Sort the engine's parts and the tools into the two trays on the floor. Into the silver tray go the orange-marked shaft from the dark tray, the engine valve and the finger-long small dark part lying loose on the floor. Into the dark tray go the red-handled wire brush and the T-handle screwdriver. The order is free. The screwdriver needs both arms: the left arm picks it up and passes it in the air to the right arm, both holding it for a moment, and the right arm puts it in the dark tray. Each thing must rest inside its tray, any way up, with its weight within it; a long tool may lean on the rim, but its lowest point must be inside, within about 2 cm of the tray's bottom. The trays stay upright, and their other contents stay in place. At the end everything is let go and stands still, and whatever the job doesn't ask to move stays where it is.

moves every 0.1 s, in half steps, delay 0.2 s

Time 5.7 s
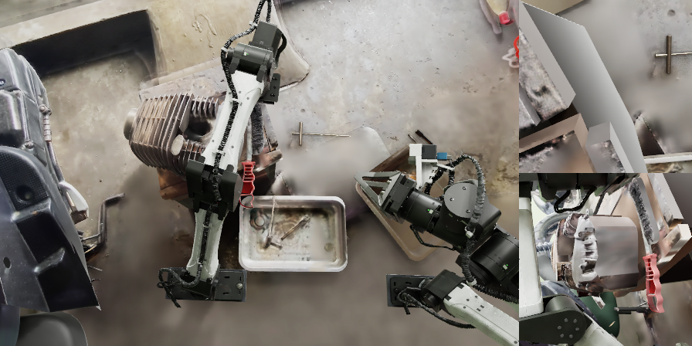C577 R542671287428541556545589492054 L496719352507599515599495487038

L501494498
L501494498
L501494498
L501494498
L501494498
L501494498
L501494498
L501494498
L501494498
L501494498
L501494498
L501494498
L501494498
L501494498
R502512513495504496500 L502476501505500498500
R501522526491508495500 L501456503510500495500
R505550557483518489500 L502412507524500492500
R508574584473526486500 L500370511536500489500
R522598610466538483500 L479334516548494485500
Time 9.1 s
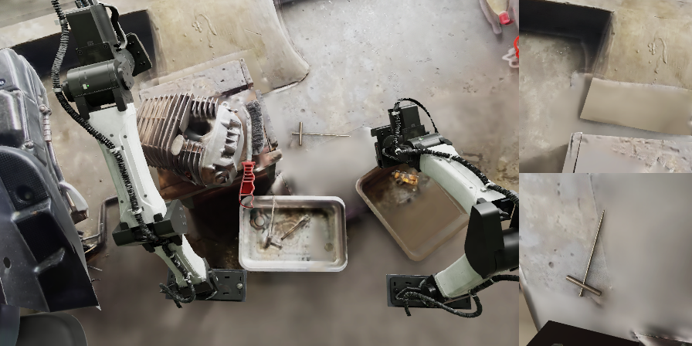C577 R578753330492595530526531409060 L427667352485575564592487536038

R616632480470546478500 L495478519514500503500
R615632469468546478500 L496478518512500502500
R603618461469542480500 L496478518512500502500
R591602459471536481500 L496480518512500502500
R568574465478528484500 L496480518512500502500
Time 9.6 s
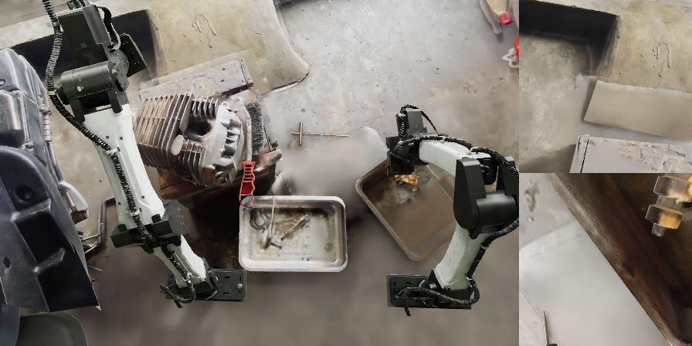C577 R598779326507599509503509400065 L426666351484575565592487538038

R553554470484522486500 L497484514510500502500
R537532479488516487500 L499488508506500502500
R529522485491512490500 L499494504
R526518486491510490500
R524516485490508492500
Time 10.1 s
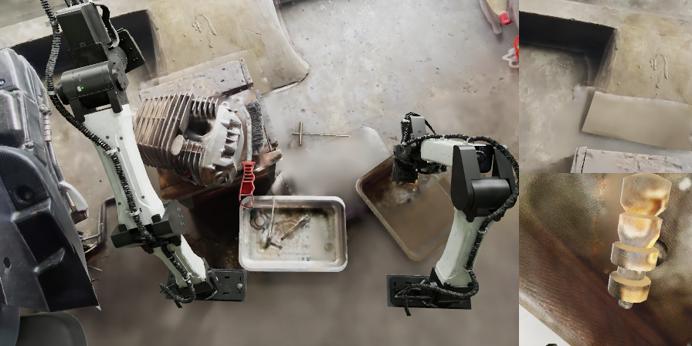C577 R606790322512599500492501400065 L425664354483571568592487537038

R524516485490508492500 L500504500
R525516484488508491500 L500504500
R519514482490506492500 L500504500
R512510479489504494500 L500506500
R505504481491502497500 L500508500
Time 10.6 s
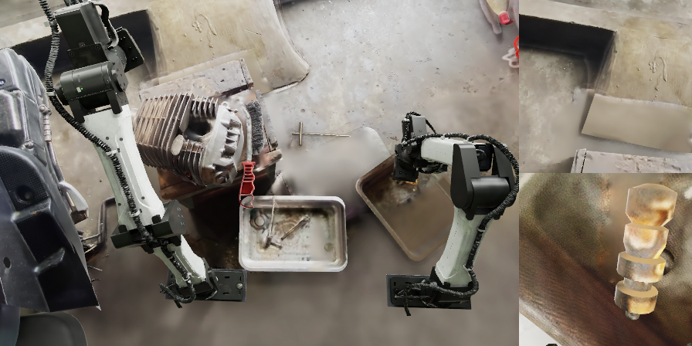C577 R608792323514599499489501401065 L425663354483570569592486537038

R503502486494500500500 L500508500
R501500492 L500508500
L500508500
L500508500
L500508500
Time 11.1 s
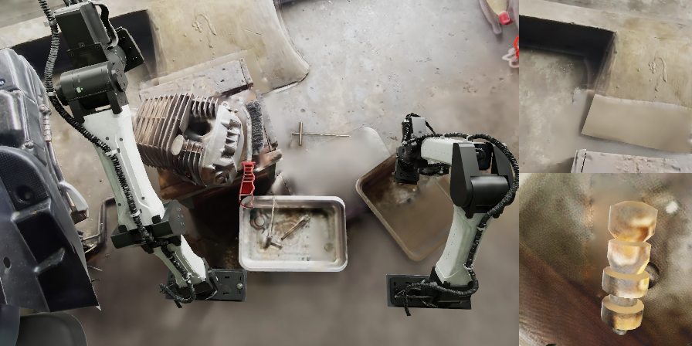C577 R610793320516599495488497401065 L425663354483570569592486537038

L500508500
L500508500
L500508500
L500506500
L500506500
L500506500
L502506501
L500504500
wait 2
R510506495500504500500
R524510492500508500500
R541524485500514500500
R554536479500518500500
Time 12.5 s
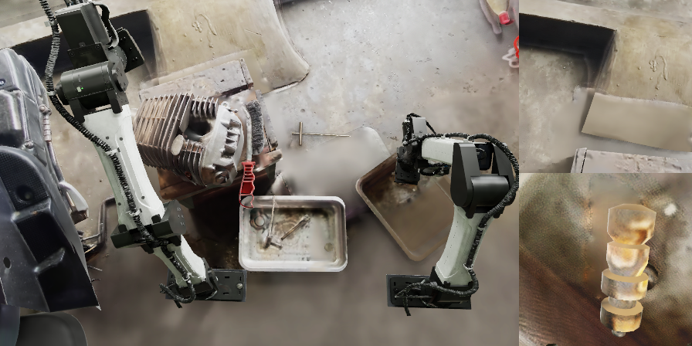C577 R610793320516599495487497401065 L425664354483571569592487537038

R540546485500514500500
R520552490502508501500
R504550501
R497548508
R496542511506498500500
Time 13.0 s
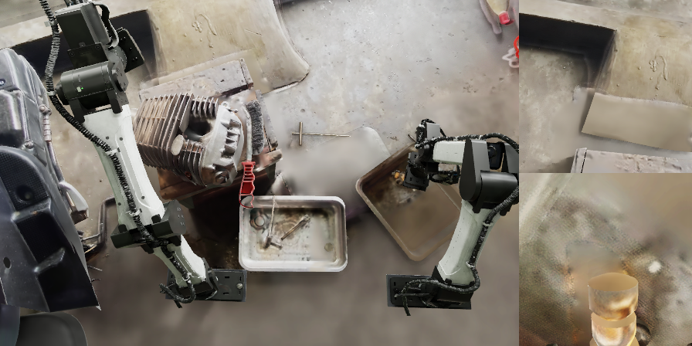C577 R619799316515598491477494403065 L425664354483571569592487537038

R495538513506498500500
R496524518506498500500
R497514520509498499500
R497506525509500499500
R497504525509500499500
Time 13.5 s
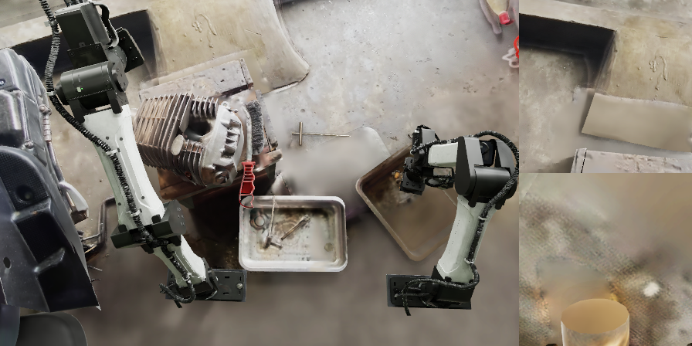C577 R619806314515598490477493403065 L425663354483571569592487537038

R497504520506500500500
R497504520506500500500
R498504516
R497504509
R496502505
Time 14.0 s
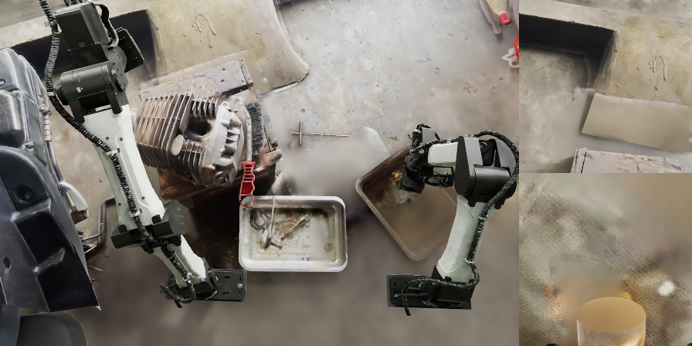C577 R619806316515599492477496403065 L425663353483571569592487537038

R497502503
hold
hold
hold
hold
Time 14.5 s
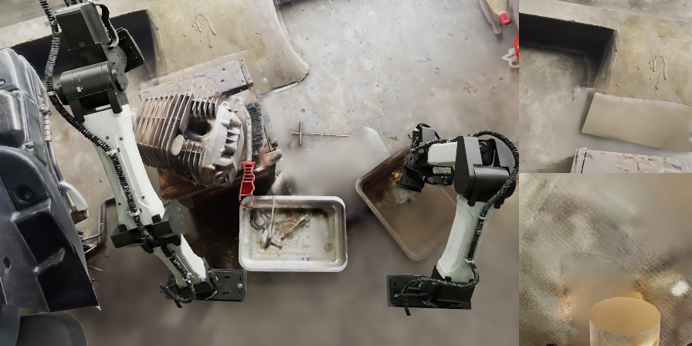C577 R619806317515599493477497403065 L425664354483571568592487537038

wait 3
R499500497500500500460
R499500497500500500460
R499500497500500500460
R499500497500500500473
R501500498500500500475
R499500497500500500475
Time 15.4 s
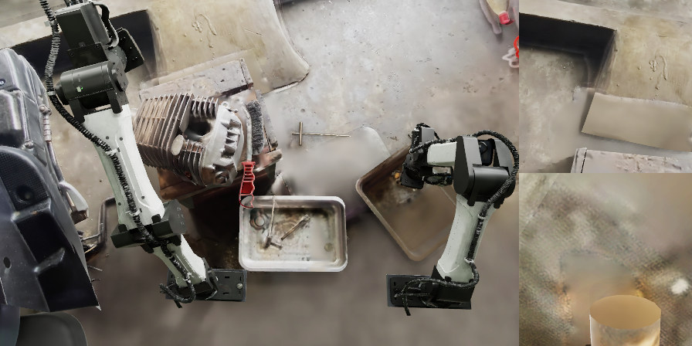C577 R619806317515599493477497403026 L425664354483571568592487537038

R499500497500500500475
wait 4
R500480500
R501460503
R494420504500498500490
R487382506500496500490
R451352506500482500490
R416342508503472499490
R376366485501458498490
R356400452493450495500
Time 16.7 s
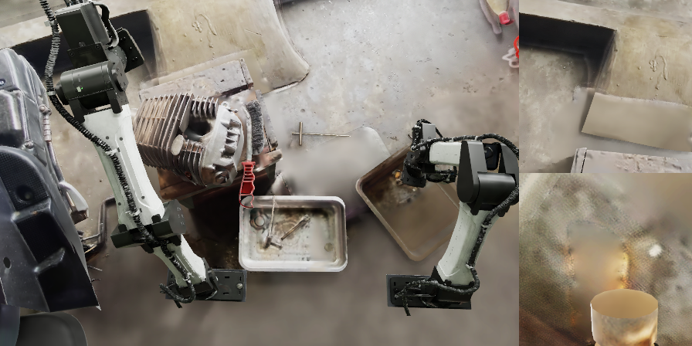C577 R614793318516599495483498402014 L425664354483571568592487537038

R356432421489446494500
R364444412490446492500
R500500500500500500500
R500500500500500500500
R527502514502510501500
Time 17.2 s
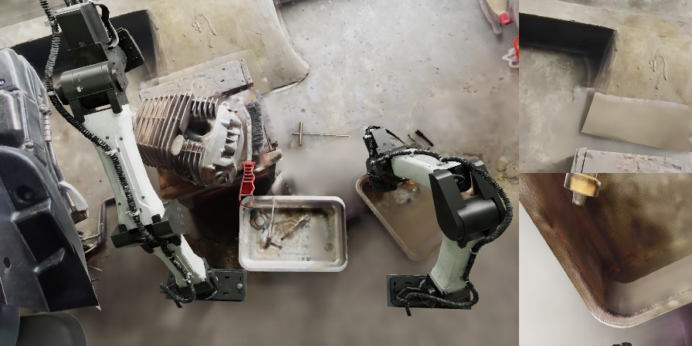C577 R582779309516599501521497402000 L425664354483571568592487537038

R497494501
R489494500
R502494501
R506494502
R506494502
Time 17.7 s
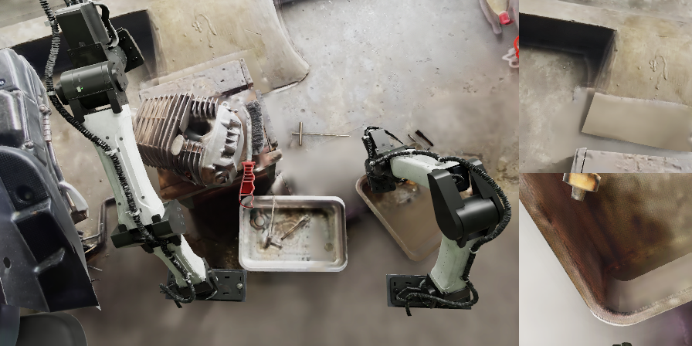C577 R583780310516599501519498402000 L425664354483571568592487537038

R506494502
R506494502
R506494502
R504494501
R506496502498492499514
R509496503496482499506
R517500506494466500505
R522502510493454502500
R528506512490436505507
R527510514487424506505
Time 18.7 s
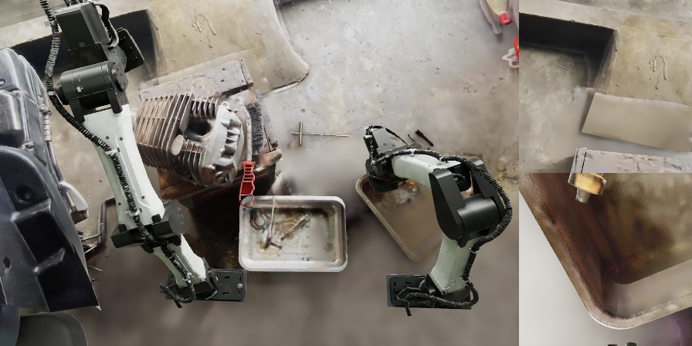C577 R584780310516599501527497404005 L425664354483571568592487537038

R524514515487414508508
R524516517488410509505
R523520519490406511508
R522522521490406511506
R521524525491404512508
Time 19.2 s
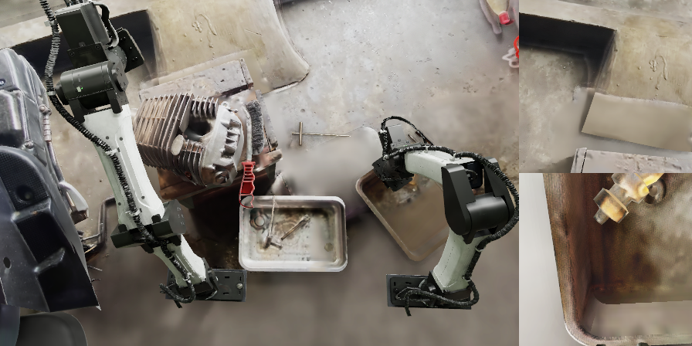C577 R591781311513599500564492423017 L425664354483571568592487537038

R520522528495404513505
R521520529497404514508
R521520529499404515506
R523522530501404515509
R521522529503404516506
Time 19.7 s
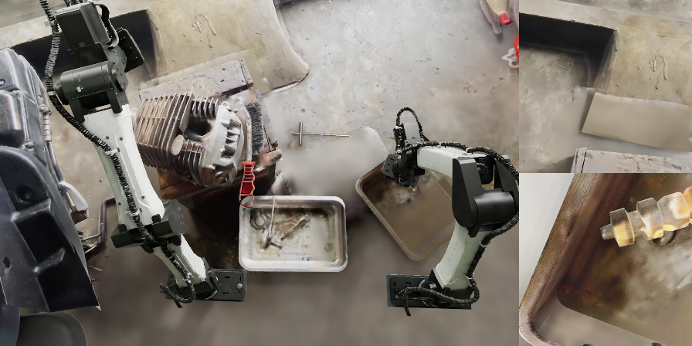C577 R598783310508600499594492466030 L425664354483571568592487537038

R521522529503404516508
R523522530505402515505
R523522532507402515508
R524522528509402516506
R524522528509404516509
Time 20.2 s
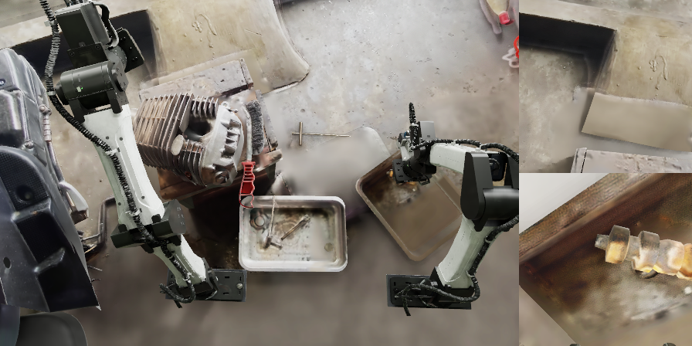C577 R605785311502600500598498519043 L425664354483571568592487537038

R524520528512404515506
R523520530514404516508
R524520528514404516505
R524522528516404514508
R525522526516404514506
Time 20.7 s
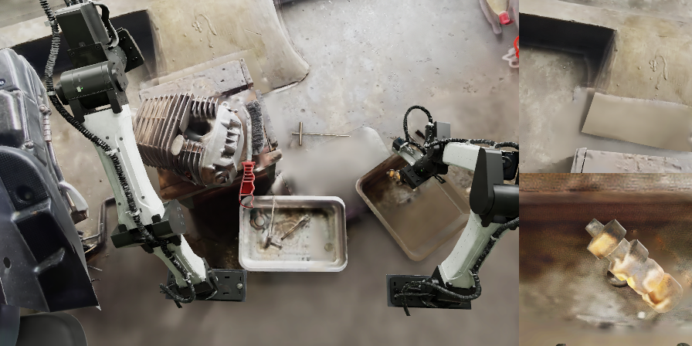C577 R613787311495600501575503566057 L425664354483571568592487537038

R519520524516414514506
R515518523515424512500
R507516522513440511500
R503514520513452511500
R497514520509466510500
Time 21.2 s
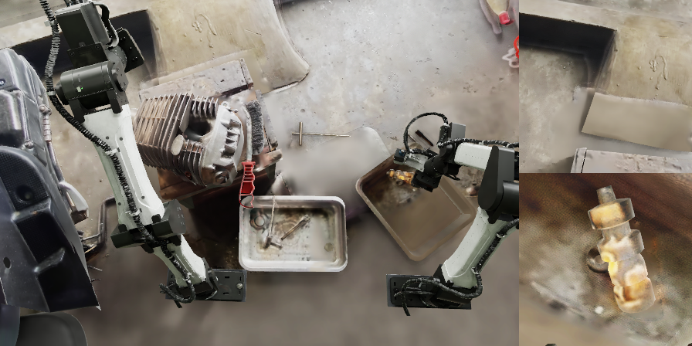C577 R621789311490599502536501593066 L425664354483571568592487537038

R495512519507478509500
R493512519505486508500
R491512518505492508500
R492512516505494508500
R492512516505496508500
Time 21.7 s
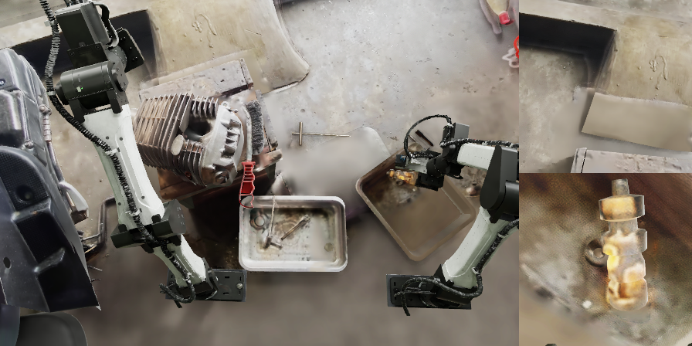C577 R622790312488599503520499598066 L425664354483571568592487537038

R493510514504498508500
R496506511
R497502508
hold
hold
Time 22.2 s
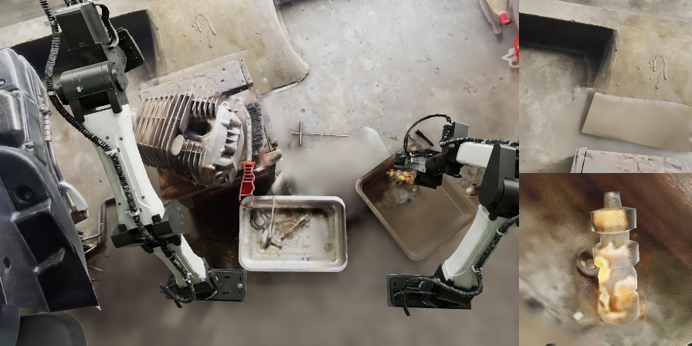C577 R621791314485599505518498598066 L425664354483571568592487537038

hold
hold
R494514500498498499500
R487528502500496500500
R476550502500492500500
R471562504500490500500
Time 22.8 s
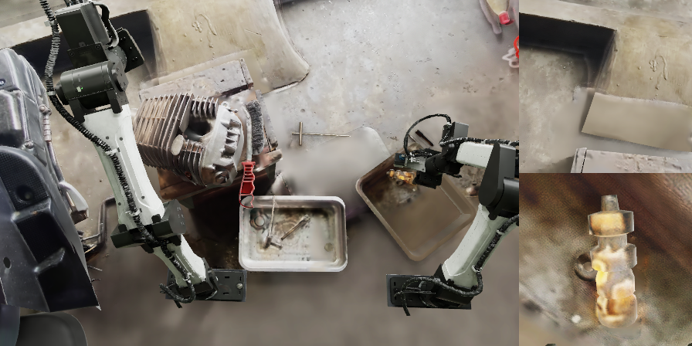C577 R621792314484599505518498598066 L425664354483571568592487537038

R470558506503490499500
R475548510503492499500
R484534514504494499500
R491528514
R492516510
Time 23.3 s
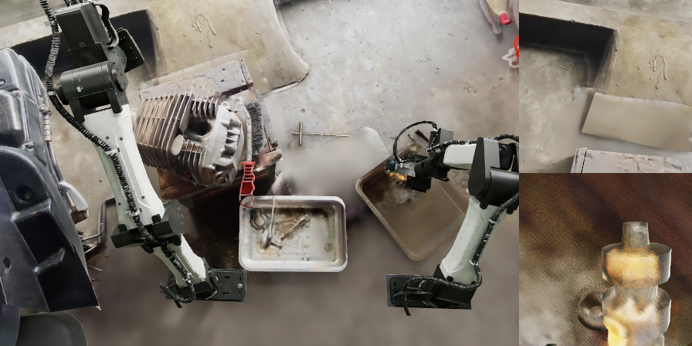C577 R617804313483599502515500599066 L425664354483571568592487537038

R492506505
R490500505
R490500505
R490500503
R491500501
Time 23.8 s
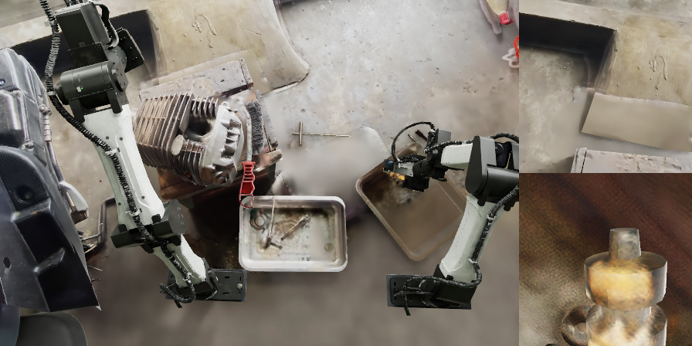C577 R617807314483599504515499599066 L425664354483571568592487537038

R496500501
hold
hold
hold
R500500500500500500460
R500500500500500500460
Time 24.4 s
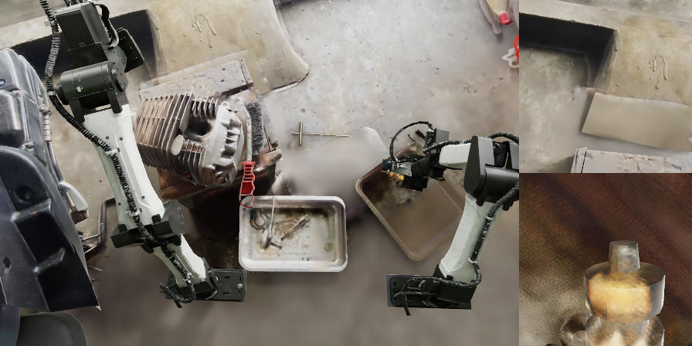C577 R616807314483599504513498599066 L425664354483571568592487537038

R500500500500500500460
R499500497500500500470
R499500497500500500470
R499500497500500500470
hold
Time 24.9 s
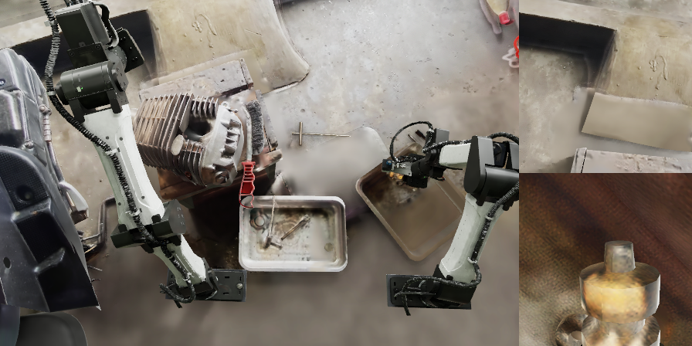C577 R616807315483599504513498599031 L425664354483571568592487537038

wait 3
R500482500
R501466503
R497430503
R492394504
R461368503499496497490
R433360508501492496490
R391384490499486496490
R365412466495484496490
R358442440491486495490
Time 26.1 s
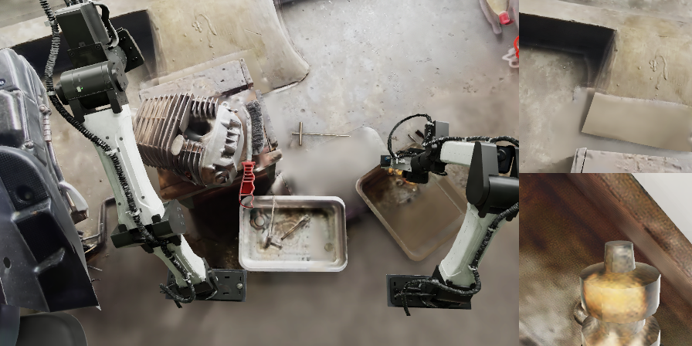C577 R609792316483598505507496600031 L425664354483571568592487537038

R362454433492488493490
R371460432497490490490
R377462434502492490490
R383466428505492491490
R387470425509492493490
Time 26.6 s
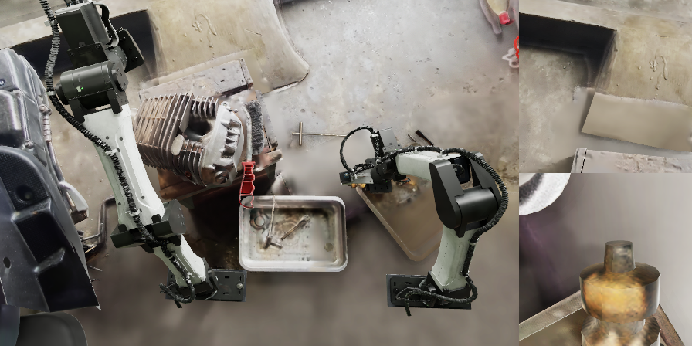C577 R577786303484599496486502599031 L425664354483571568592487537038

R395478420511490493490
R398484418515490495490
R412504426516494497490
R424520432517496500490
R453546466516504502490
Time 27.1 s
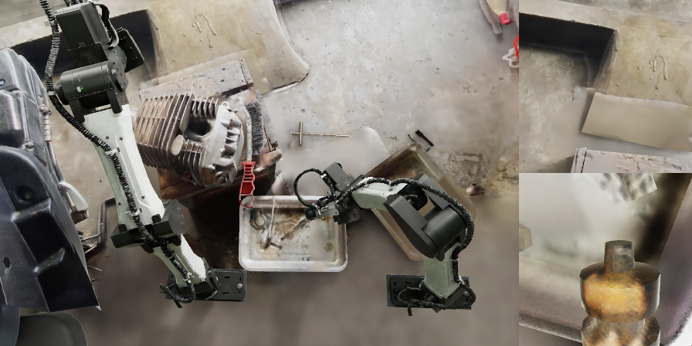C577 R554787280490599491467506594031 L425664354483571568592487537038

R476574491515508501490
R497584508511512500490
R507576517511512500490
R499550527512510502490
R491532531514510503490
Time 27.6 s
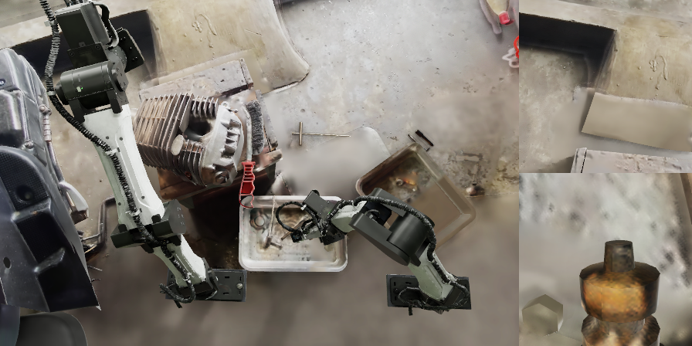C577 R547799269491599492462504592031 L425664354483571568592487537038

R488514532514510503490
R488502532512508502490
R488496532512508502490
R491494531510508502490
R492496529510508502490
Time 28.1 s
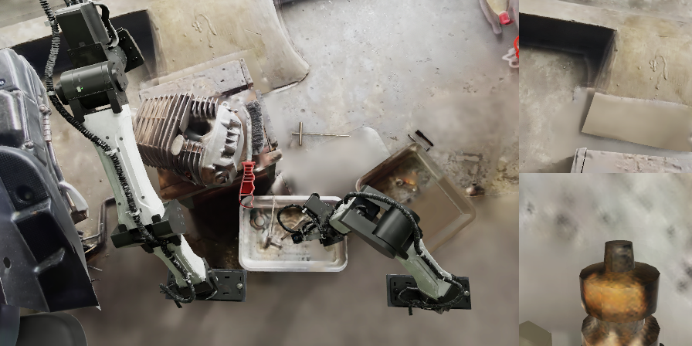C577 R547806268491599493463503593031 L425664354483571568592487537038

R494496528511508500490
R494496523509506499490
R495496519506504500490
R498496512
R500496506
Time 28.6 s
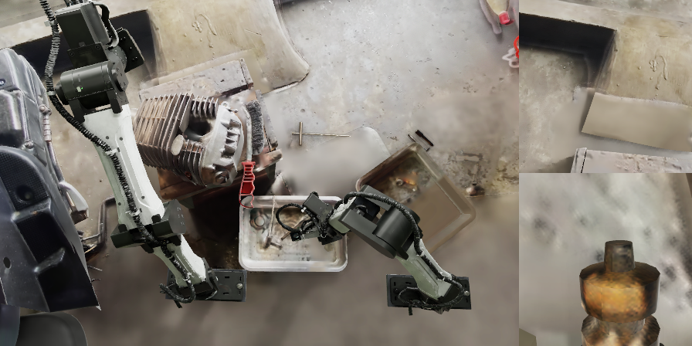C577 R546806271490599497465500594031 L425664354483571568592487537038

R501498503
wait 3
R500502500
R500508500
R500508500500500500515
R500508500500500500515
R498490499500500500514 L492500497500498500500
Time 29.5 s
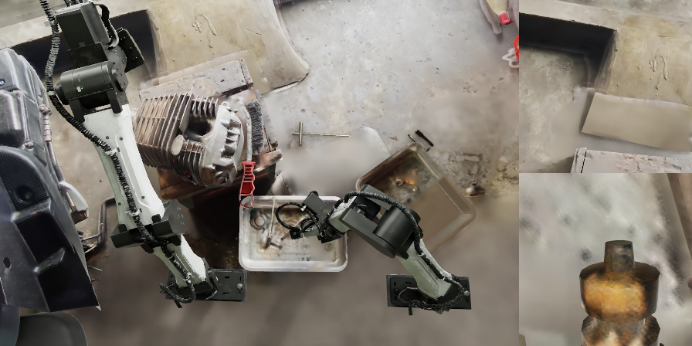C577 R546806272490599498466498594031 L425664354483571568592487537038

R498472499 L485500495
R499432497 L467500490500492500500
R499392497499502497500 L454500486500488500500
R507354486504518495500 L438500478500484500500
R524340470506532489500 L429500474500482500500
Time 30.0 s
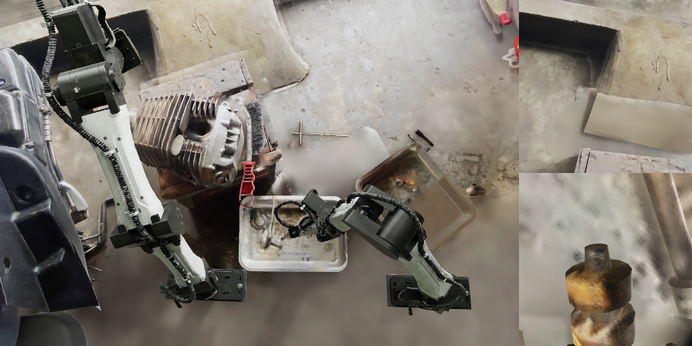C577 R544801274488599500466496594045 L423664353481571568591487539038

R540354453510552484500 L419500466500480500500
R544376444512564483500 L412500462501478498500
R532398452516574486507 L418500462501480498500
R522410470517580489507 L428500463500482500500
R498410489520584497505 L445500470500486500500
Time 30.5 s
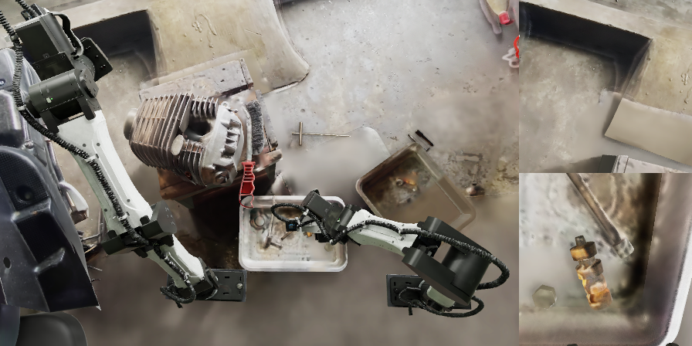C577 R540769272485598514490485598046 L407664347472571565585487551038

R473400505526586505500 L458500476500488500500
R449388511532586518500 L470500483500492500500
R443382511532586522500 L478500486500494500500
R437378509532586529505 L488500491
R432374512531586532505 L491500495
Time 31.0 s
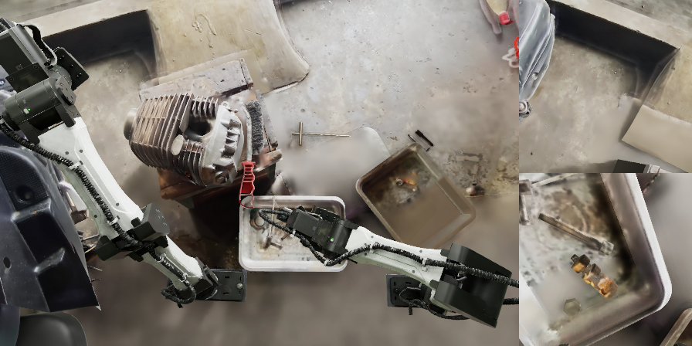C577 R531752271490594532537474589053 L397664341467571562580487558038

R422378510531584539505 L495500496
R416388510528584540500 L497500497
R413410507524582539500 L497500497
R411420506522580540500 L497500497
R415432505521574542505 L497500497
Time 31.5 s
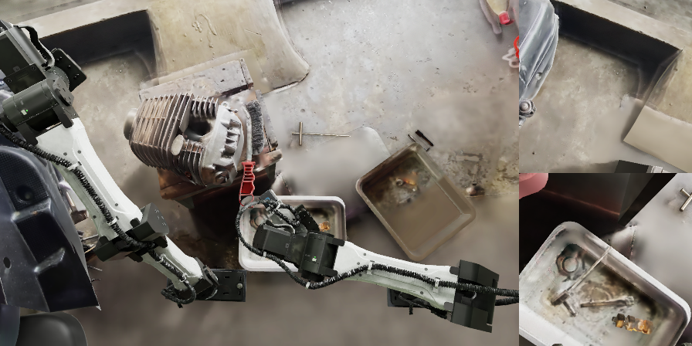C577 R508724273484584552581481555060 L396664341466571562580487559038

R420442505521570542505
R437462503518560534500
R448478503515550529500
R474494501514538516500
R487502500512528509500
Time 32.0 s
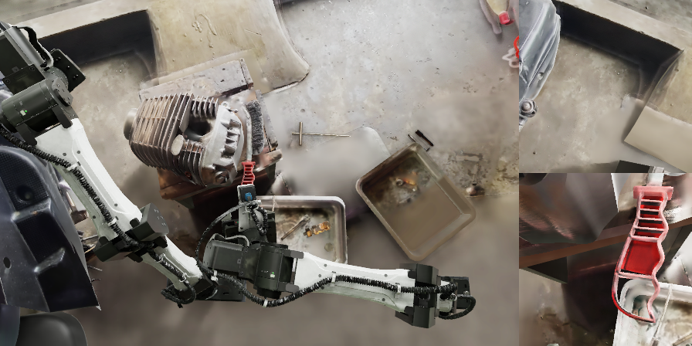C577 R484708275482573566598510517064 L395664340466571562579487559038

R501508498511518500500
R507512498508510495500
R507514498507504492500
R503514497508502490500
R503514497508502490500 L500496500
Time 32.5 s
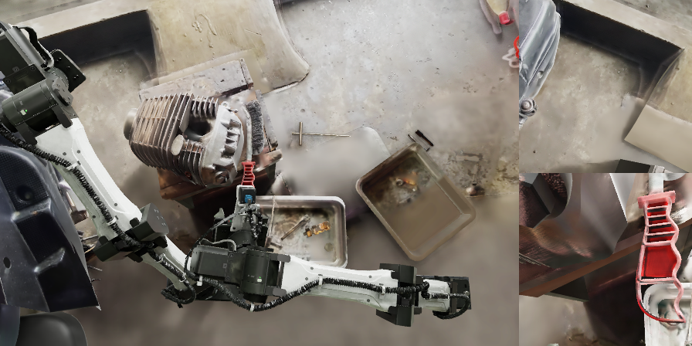C577 R481706276484570569598519502064 L395664340466571561579487559038

R503514497508500490500 L500496500
R501512496507500492500 L500496500
R501508498505500493500 L500496500
R503506499504500495500 L500496500
R502504501 L500496500
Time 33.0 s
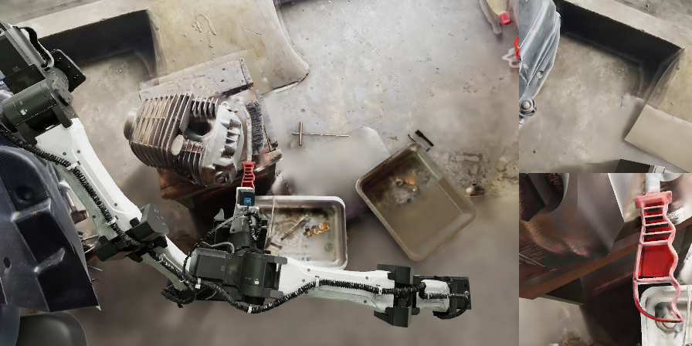C577 R481707275487569571599517502064 L395664340466571561579487559038

hold
hold
hold
hold
hold
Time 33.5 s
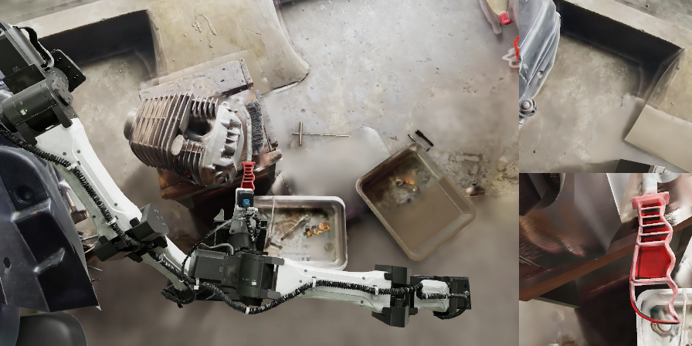C577 R481708275488568572599515502064 L395664340466571561579487559038

hold
hold
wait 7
R502502511503502503514
R504508523507504505514
R512514545514510509507
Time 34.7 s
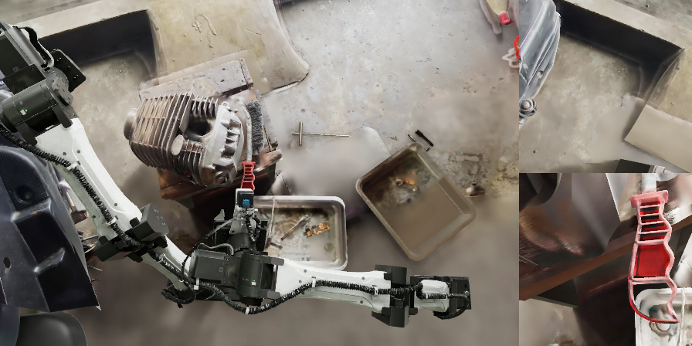C577 R482709275489568572599514502068 L395664340466571561579487559038

R513502569523514519500
R518494579527518525500
R517488587530520528500
R504486572527514527500
R494488553522510523500
